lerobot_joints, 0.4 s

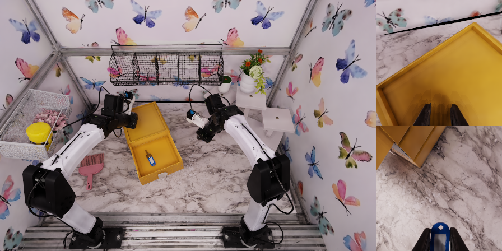R joints 22 102 96 -62 -14 -33, 373 -121 201, 25 37 -89, 83 -56 0, 21. L joints -16 95 84 -33 -1 -1, 451 188 237, 70 -17 -69, -24 -97 -1, 21. Camera -117 -62 893, 62 0 -78, 0 -100 0
{"right_j1.pos": 21.8, "right_j2.pos": 101.8, "right_j3.pos": 96.2, "right_j4.pos": -62.2, "right_j5.pos": -14.2, "right_j6.pos": -33.1, "right_grip.pos": 24, "left_j1.pos": -16.2, "left_j2.pos": 94.6, "left_j3.pos": 83.6, "left_j4.pos": -32.9, "left_j5.pos": -0.8, "left_j6.pos": -0.6, "left_grip.pos": 24}

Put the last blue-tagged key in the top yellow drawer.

{"right_j1.pos": 34.8, "right_j2.pos": 101.9, "right_j3.pos": 110.3, "right_j4.pos": -73.5, "right_j5.pos": -1.7, "right_j6.pos": -3.9, "right_grip.pos": 22, "left_j1.pos": -16.1, "left_j2.pos": 95.5, "left_j3.pos": 82.2, "left_j4.pos": -36.3, "left_j5.pos": -0.5, "left_j6.pos": -0.3, "left_grip.pos": 23}
